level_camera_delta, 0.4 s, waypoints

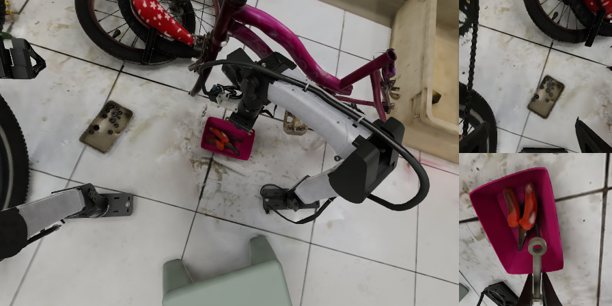R 112 596 228, -6 99 -8, 47 10 88, 8. L -364 402 257, -2 88 48, 100 0 5, 92. Camera 721, 13 97 22, 99 -13 0

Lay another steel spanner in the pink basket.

R497525498498494500492 L500500500500500500500
